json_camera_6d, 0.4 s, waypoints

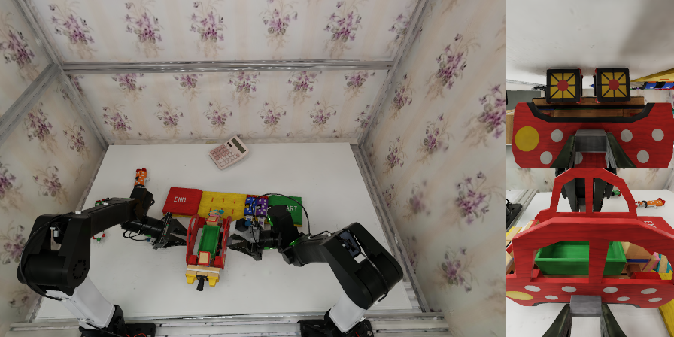R -61 232 849, -92 16 35, 10 -76 64, 28. L -207 222 852, 86 38 35, 9 -78 62, 28. Camera 878, 1 -65 -76
{"right": {"position": [-0.061, 0.232, 0.849], "rotation": [-0.370, -0.624, -0.689, 0.103, -0.764, 0.637], "gripper": 0.028}, "left": {"position": [-0.207, 0.222, 0.852], "rotation": [-0.506, 0.504, 0.700, 0.092, -0.775, 0.625], "gripper": 0.028}}

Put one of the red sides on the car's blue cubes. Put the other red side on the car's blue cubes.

{"right": {"position": [-0.068, 0.240, 0.843], "rotation": [-0.371, -0.616, -0.695, 0.075, -0.766, 0.638], "gripper": 0.000}, "left": {"position": [-0.201, 0.226, 0.849], "rotation": [-0.505, 0.502, 0.702, 0.110, -0.769, 0.630], "gripper": 0.000}}
